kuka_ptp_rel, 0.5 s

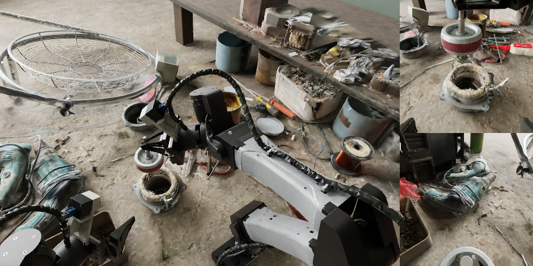R joints -1 50 35 -14 -47 -24, 269 -109 236, 60 73 -33, 77 -63 2, 8. L joints -29 40 12 10 31 10, 193 22 171, 45 -85 -27, -88 -47 -1, 93. Camera -117 3 702, 55 -38 -74, -57 -82 0

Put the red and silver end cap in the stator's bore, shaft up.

R: PTP_REL {A1 -2.02, A2 1.48, A3 -11.26, A4 10.12, A5 -1.54, A6 -1.97}
R: GRIP(0.0)
